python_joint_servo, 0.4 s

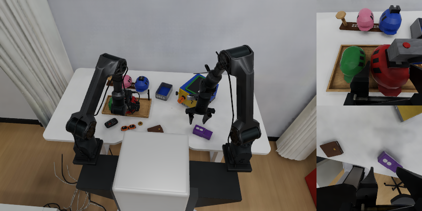R joints 23 117 -43 19 26 -3, 220 -174 94, -14 10 -98, 16 -98 -12, 64. L joints -22 144 -38 -18 -58 -5, 369 198 38, 74 -7 -67, -7 -100 2, 87. Camera -478 -11 983, 67 3 -74, 5 -100 0
right.servo_j([0.393, 2.043, -0.756, 0.324, 0.462, -0.045])
right.gripper.move(0.064)
left.servo_j([-0.390, 2.512, -0.667, -0.307, -1.019, -0.080])
left.gripper.move(0.087)

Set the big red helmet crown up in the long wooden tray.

right.servo_j([0.465, 2.054, -0.734, 0.069, 0.392, -0.111])
left.servo_j([-0.390, 2.505, -0.672, -0.312, -1.046, -0.080])
left.gripper.move(0.046)
